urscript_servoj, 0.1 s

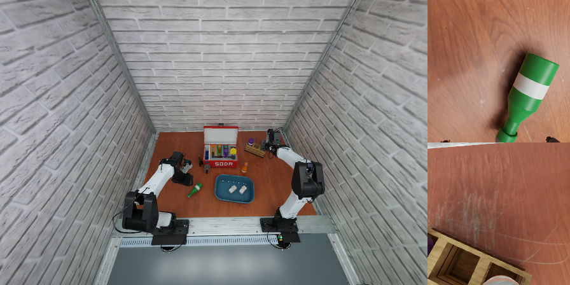R joints 0 101 69 -13 6 5, 484 -319 126, 70 -10 -71, -13 -99 1, 36. L joints -9 78 52 -59 14 10, 224 224 91, 4 -25 -97, -33 -91 23, 62. Camera -124 69 906, 63 -1 -77, -2 -100 0
servoj([0.0042, 1.7692, 1.2118, -0.2210, 0.1015, 0.0833]) # right
rq_move(157) # right
servoj([-0.1493, 1.3668, 0.9109, -1.0260, 0.2460, 0.1748]) # left
rq_move(88) # left

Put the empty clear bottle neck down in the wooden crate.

servoj([-0.0018, 1.8193, 1.1715, -0.1268, 0.0912, 0.0855]) # right
rq_move(255) # right
rq_move(87) # left
